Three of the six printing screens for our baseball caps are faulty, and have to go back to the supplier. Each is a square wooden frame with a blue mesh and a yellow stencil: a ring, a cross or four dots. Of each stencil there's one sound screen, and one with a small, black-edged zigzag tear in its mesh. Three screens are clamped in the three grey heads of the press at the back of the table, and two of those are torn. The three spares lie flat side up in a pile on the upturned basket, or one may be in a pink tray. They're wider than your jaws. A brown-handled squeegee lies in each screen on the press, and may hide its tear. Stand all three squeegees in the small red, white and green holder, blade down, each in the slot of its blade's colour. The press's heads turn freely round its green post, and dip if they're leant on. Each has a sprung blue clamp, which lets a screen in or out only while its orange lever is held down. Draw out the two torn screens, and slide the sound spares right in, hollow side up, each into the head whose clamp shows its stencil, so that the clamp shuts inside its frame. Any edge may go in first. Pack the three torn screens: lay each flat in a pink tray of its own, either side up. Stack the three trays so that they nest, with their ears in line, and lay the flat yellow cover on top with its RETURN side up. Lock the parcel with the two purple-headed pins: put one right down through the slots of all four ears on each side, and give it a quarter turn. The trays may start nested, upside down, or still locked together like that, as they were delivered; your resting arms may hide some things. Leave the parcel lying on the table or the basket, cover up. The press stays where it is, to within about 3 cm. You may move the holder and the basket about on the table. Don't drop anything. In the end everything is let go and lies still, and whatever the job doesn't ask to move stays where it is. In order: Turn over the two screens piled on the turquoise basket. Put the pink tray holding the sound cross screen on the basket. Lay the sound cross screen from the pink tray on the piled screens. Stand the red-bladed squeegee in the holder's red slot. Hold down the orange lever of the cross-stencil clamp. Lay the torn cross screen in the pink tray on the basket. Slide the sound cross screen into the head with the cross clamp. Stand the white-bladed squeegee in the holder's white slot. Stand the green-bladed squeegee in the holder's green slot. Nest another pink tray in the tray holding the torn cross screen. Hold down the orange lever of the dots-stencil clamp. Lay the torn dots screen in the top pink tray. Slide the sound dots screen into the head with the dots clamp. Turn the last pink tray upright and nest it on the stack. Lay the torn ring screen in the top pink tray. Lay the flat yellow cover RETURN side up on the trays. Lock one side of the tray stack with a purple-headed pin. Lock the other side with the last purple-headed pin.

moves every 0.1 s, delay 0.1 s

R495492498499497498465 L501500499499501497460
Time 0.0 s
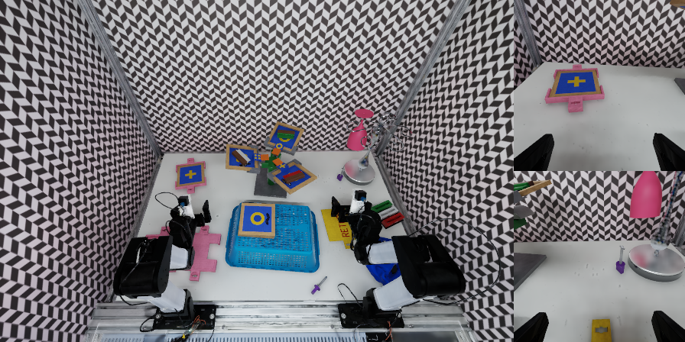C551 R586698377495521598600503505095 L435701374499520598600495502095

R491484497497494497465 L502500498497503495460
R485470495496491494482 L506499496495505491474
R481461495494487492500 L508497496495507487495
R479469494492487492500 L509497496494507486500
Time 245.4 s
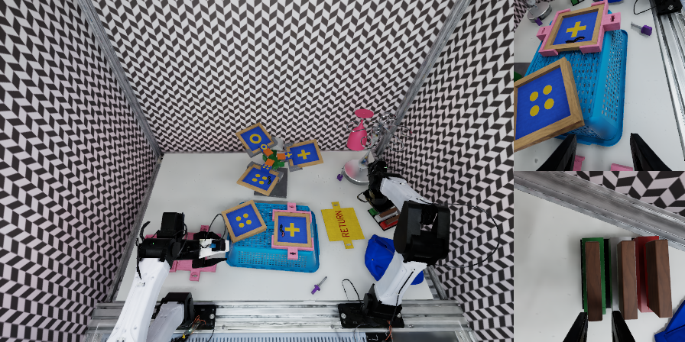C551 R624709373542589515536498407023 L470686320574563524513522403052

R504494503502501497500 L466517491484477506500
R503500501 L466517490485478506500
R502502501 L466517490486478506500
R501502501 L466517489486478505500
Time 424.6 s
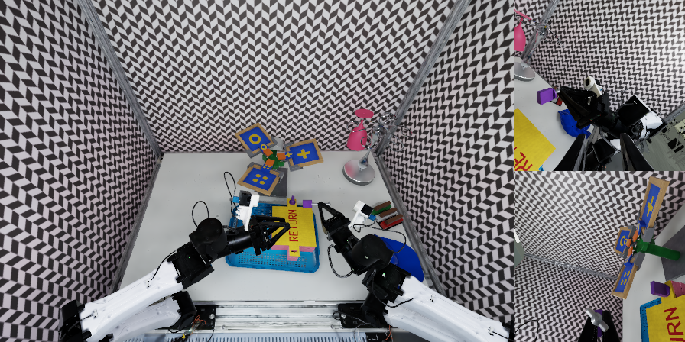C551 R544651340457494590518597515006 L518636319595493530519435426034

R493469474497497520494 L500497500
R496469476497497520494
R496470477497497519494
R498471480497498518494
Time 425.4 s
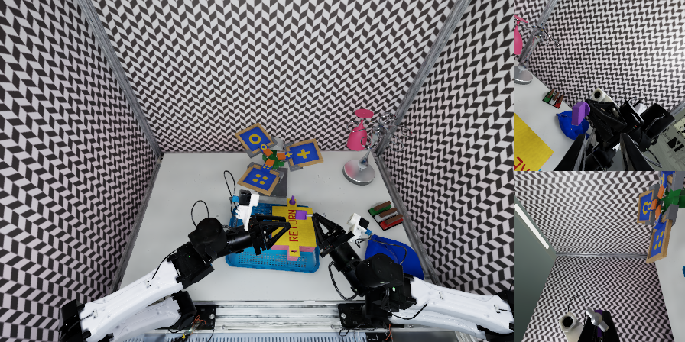C551 R537640326450486586488599509006 L518634319595492530518436425034

R502482492498500510494
R502483492499499509494
R502482492499499509494
R502481492499498509494
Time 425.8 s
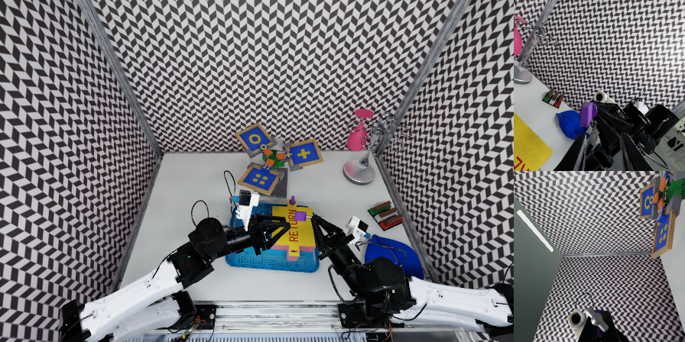C551 R536639325451485586483598507006 L518634319595492529518436425034

R501482492499498508494
R502484494499499507494
R503486496499499505494
R504487497499500504494
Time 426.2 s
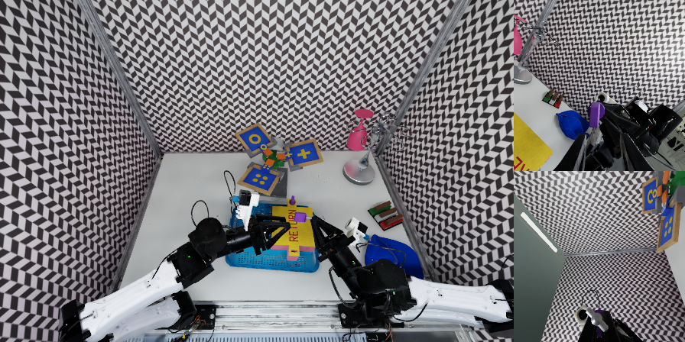C551 R535637323450484585479598506006 L518634319595492529518436425034

R504488497500500504494
R504489497500499503494
R503490498
R503491498
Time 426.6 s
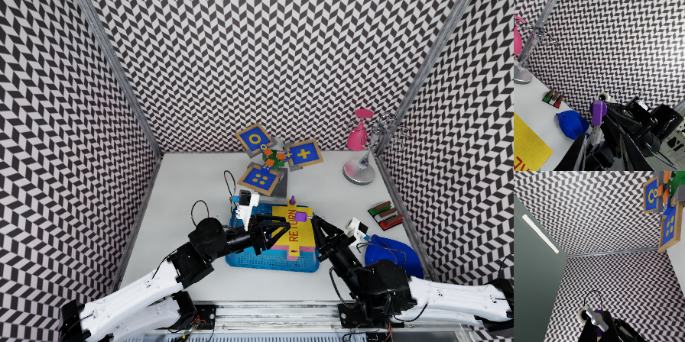C551 R535636323451483585477597506006 L518634319595492529518436425034

R503494498
R501498498
hold
hold
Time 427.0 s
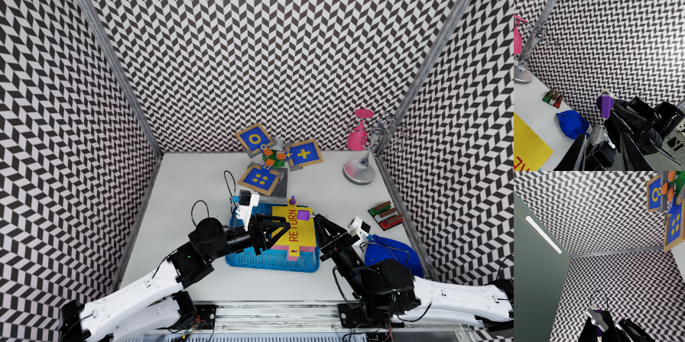C551 R536634323451482585475597506006 L518635319595492529518436425034

hold
hold
hold
hold
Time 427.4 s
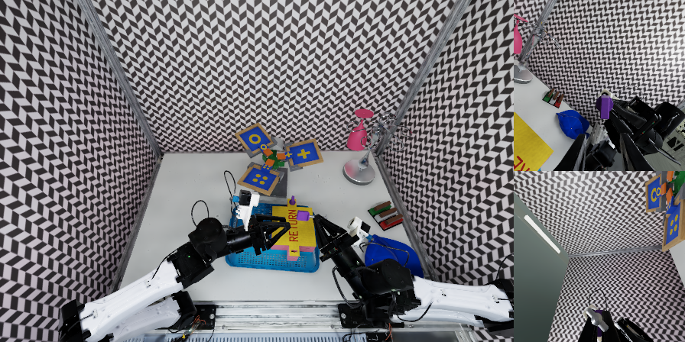C551 R536634323451483585476597506006 L518635319595492529518436425034

L505496505499502500500
L510492509499504499500
L509491509499504499500
L510490505499503498500
L510489500500503497500
